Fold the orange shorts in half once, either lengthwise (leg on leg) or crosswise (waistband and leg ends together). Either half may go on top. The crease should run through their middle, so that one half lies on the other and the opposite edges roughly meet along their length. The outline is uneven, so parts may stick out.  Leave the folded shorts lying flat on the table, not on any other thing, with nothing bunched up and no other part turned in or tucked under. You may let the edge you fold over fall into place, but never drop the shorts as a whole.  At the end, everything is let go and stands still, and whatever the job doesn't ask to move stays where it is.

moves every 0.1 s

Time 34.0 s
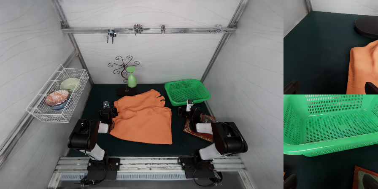C549 R593699386502544590600501497094 L433700384474541587596504526094

L512494492499507501495
L523488484497515502495
L522486484497515502500
L529484483497519503495
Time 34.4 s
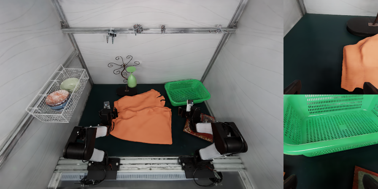C549 R593699386502544590600501497094 L436695381482541590598504517089

L534491480494521504495
L529499481493518504500
L531498479493520504495
L533500476492522504495
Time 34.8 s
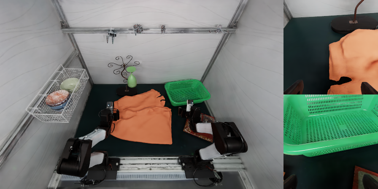C549 R593699386502544590600501497094 L445692376497543590600507500082

L527502480493518504500
L531501478494520504495
L533505476493522504495
L540504471492526505493
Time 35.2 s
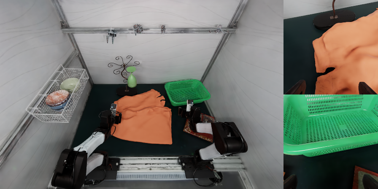C549 R593699386502544590600501497094 L454690369513548587597510480076

L542502469493528505495
L543505468493529505493
L542505469493529505495
L542504469494529505493
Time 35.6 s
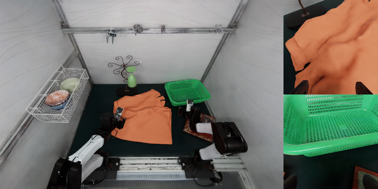C549 R593699386502544590600501497094 L466692360534554577588511453068

L543502470494529504495
L543500471496529503492
L543499472497528503495
L542501472497528503493
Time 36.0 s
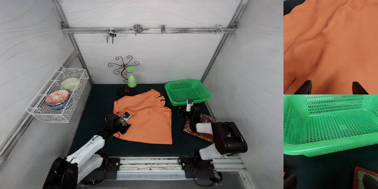C549 R593699386502544590600501497094 L478695351551561561571510430059

L542503472496528503495
L529499482498520502500
L529500482498520501500
L532500480499522501500
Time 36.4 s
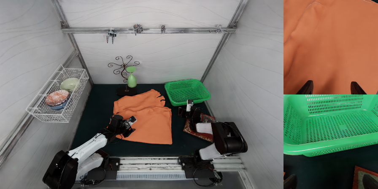C549 R593699386502544590600501497094 L487699344560566545554508416055

L528498483499518500500
L530499482499520500495
L532500481499521500495
L528499484499518500500
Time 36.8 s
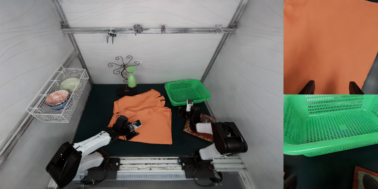C549 R593699386502544590600501497094 L495702337566569530536506407051

L531500482499520499500
L534500482499521499500
L530498486500518498500
L530498485500519498500
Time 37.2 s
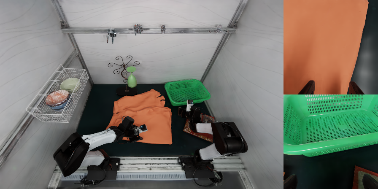C549 R593699386502544590600501497094 L503706331567572515519502402051

L528497486500518497500
L530498486500518497500
L524496489500514497500
L520495491500512497500
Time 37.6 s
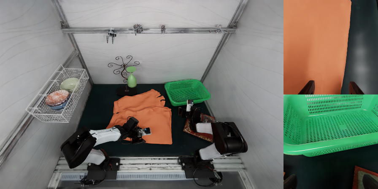C549 R593699386502544590600501497094 L509708327568573504505500400051

L519494493500511497500
L519495492500511497500
L517496491500510497500
L515496492500509497500
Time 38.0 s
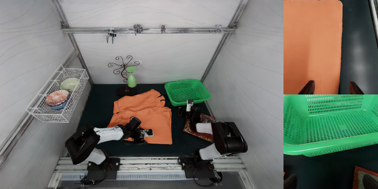C549 R593699386502544590600501497094 L512709325568574498497499400051

L515495493499508497500
L515495495499508497500
L515495494499508497500
L513495495500507497500
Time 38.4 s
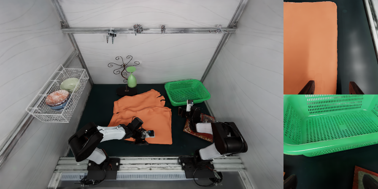C549 R593699386502544590600501497094 L514710324567574494493498400051

L510494496500506497500
L508493497500504497500
L508493498500504497500
L507493499500503497500
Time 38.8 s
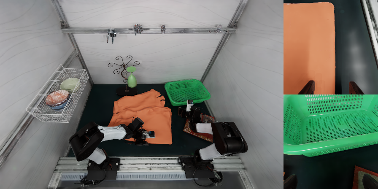C549 R593699386502544590600501497094 L515710323567573492491498400051

L507493499500503497500
L506494499500503498500
L504497498
L501499498
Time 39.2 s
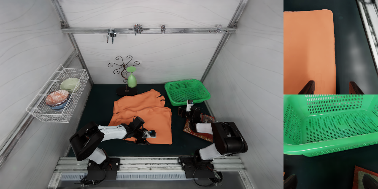C549 R593699386502544590600501497094 L517708323569572491488499401051

L499501498
L499502499
L499502499
L499502500
L499501500
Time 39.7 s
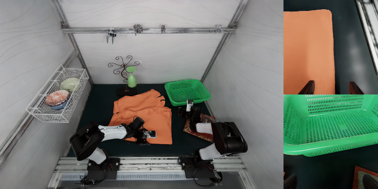C549 R593699386502544590600501497094 L517708322569572490487499401051

hold
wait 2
L500503500
L500506500
L500507499
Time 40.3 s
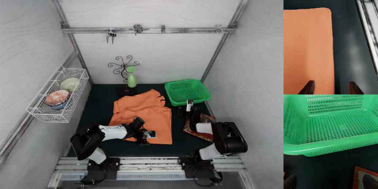C549 R593699386502544590600501497094 L517709322568572490487498401051

L500508499
L499509498500499499500
L498511498
L497512498
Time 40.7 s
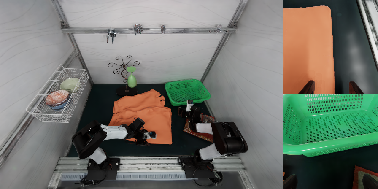C549 R593699386502544590600501497094 L517711322569572490487498401051

L498511499
L499510499
L499511499
L498511499
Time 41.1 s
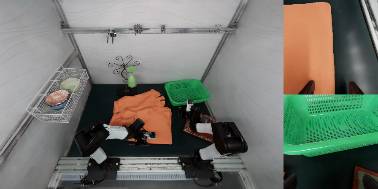C549 R593699386502544590600501497094 L517714322569572490487498401051

L498511499
L498511498
L498512498
L500500500500500500500
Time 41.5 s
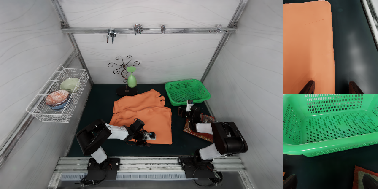C549 R593699386502544590600501497094 L518715322570571490487499401051

L500500500
hold
hold
L499500500500500500460
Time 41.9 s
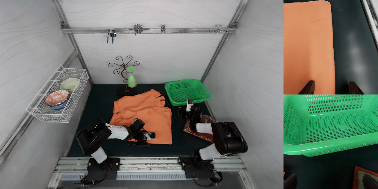C549 R593699386502544590600501497094 L518715322569571490487499401042

L499500500500500500460
L499501499500500500468
L499501499500500500489
L499501499500500500490
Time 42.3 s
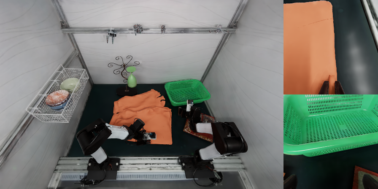C549 R593699386502544590600501497094 L518715322569571490487499401010

L499501499500500500491
L499501499500500500491
L498490497501500497491
L497479495501499494491
L495459491501497490491
L495443489500496487491
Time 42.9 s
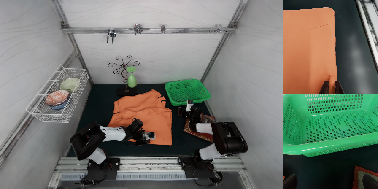C549 R593699386502544590600501497094 L517708321573568493489502401009

L494434485499494487491
L493434482497494488491
L492438479495493491492
L492440481494492493492
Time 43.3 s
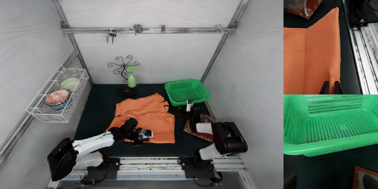C549 R593699386502544590600501497094 L515687316582557498494506400009

L493439486494490495492
L493437490495489496492
L492441492496488497492
L492445493496488498492
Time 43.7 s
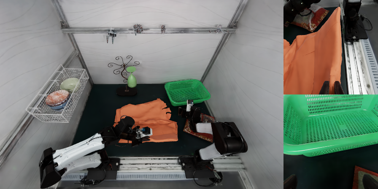C549 R593699386502544590600501497094 L513670312585552502500504400009

L493464497497490499492
L495480502497492500492
L496492505498493500492
L498493506499495499492
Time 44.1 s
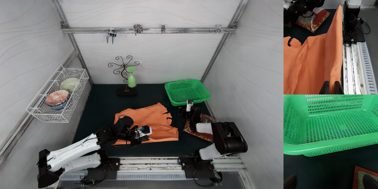C549 R593699386502544590600501497094 L512664310584554504504501400009

L500490506500495498492
L500489506501496497492
L500490505501496497492
L500491504501497498492
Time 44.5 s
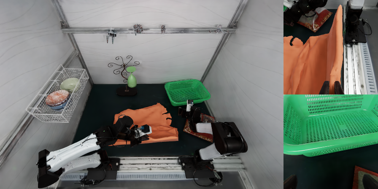C549 R593699386502544590600501497094 L512663311584553506507501400009

L501493502
L501495502
hold
hold
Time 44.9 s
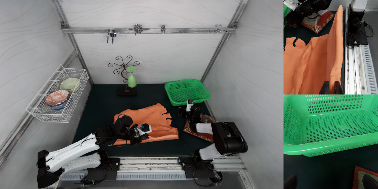C549 R593699386502544590600501497094 L512662312585552508509501400009

hold
L500486517500504499492
L499472535499508499492
L499467545499508498492
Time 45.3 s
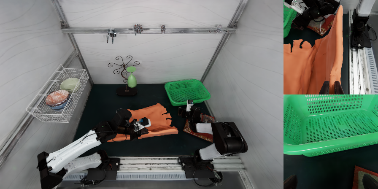C549 R593699386502544590600501497094 L511655321585552511512501401009

L501475537499511498492
L500487524498513499492
L500490508499513498492
L500490514500509497492
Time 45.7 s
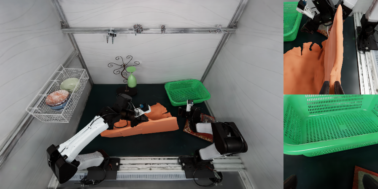C549 R593699386502544590600501497094 L511650333585552507508499400009

L500494520499507497492
L500493533499505498492
L501495524499504498492
L501498523499504498492
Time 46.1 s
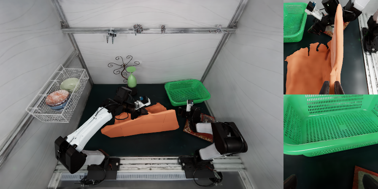C549 R593699386502544590600501497094 L511649344585553507509499400009

L500500524498504497492
L499500536497502497492
L500502527498503497492
L500506525497503498492
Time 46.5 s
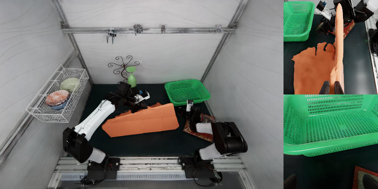C549 R593699386502544590600501497094 L511649355585553508512497401009

L500507526497504497492
L500509535496502497492
L500510525496503497492
L500514523496503497492
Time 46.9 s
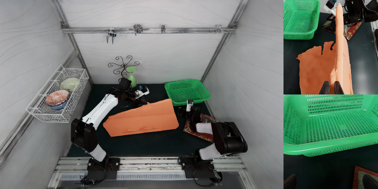C549 R593699386502544590600501497094 L510653365584553508513494401009

L500516524496504497492
L500519532495503497492
L499526534494504497492
L499531530493504496492
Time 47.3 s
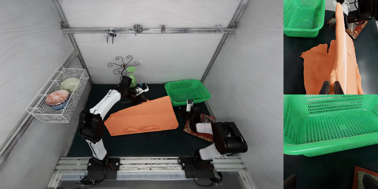C549 R593699386502544590600501497094 L510659376584554506514490402009

L499530526493505496492
L499531525494505496492
L500531525494505495492
L500529520494505495492
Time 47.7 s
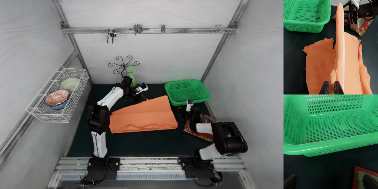C549 R593699386502544590600501497094 L510670386584554503514484402009

L500531520493505495492
L500532521492505495492
L499525516493504495492
L498527515491503495492
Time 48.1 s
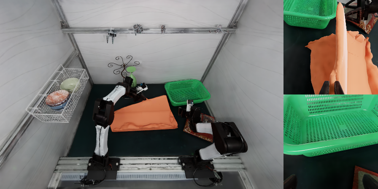C549 R593699386502544590600501497094 L511679394584554499512479403009

L497527515490503495492
L497528520490502496492
L497531519489501496492
L496524510490502496514
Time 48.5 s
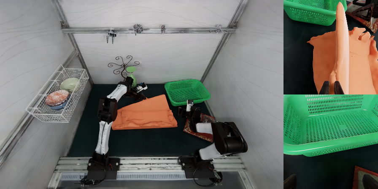C549 R593699386502544590600501497094 L511687402584554497513474404010

L497515504492502496514
L496505500494502496532
L496503498494502496521
L491498495495502497529
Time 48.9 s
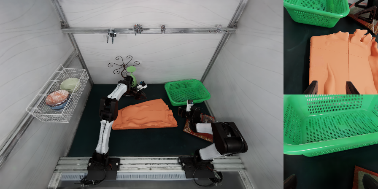C549 R593699386502544590600501497094 L511685405585552497512475404046

L486495492496502498518
L478484482500501498528
L473471474505501499519
L469455462511501499526
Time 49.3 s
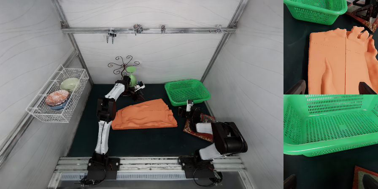C549 R593699386502544590600501497094 L505681401585553498513476404081

L468441459518501498516
L469439459520501499509
L471445462520501500500
L477454471518500501500
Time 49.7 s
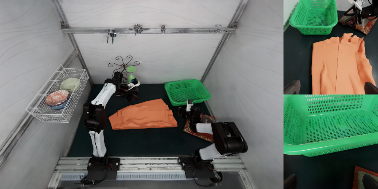C549 R593699386502544590600501497094 L496658390586550511513499401093

L481462476516500502500
L487481485510500502500
L491497491504501502500
L494510495
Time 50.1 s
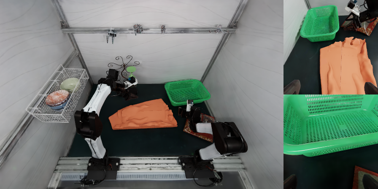C549 R593699386502544590600501497094 L494647386586548518513514402093

L494515497496500501500
L495514497496500501500
L495514497495500501500
L496510497497500501500
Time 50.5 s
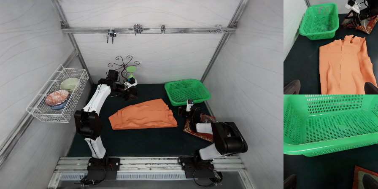C549 R593699386502544590600501497094 L493649386585549518514512402093

L498507497
L499506498
L500502499
hold
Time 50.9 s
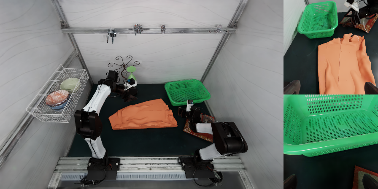C549 R593699386502544590600501497094 L492651385585550517513511401093

hold
hold
hold
hold
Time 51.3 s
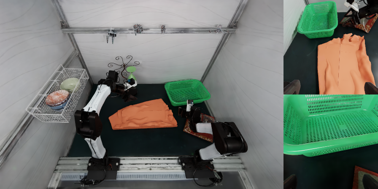C549 R593699386502544590600501497094 L492651385585550517513511401093

hold
hold
hold
hold
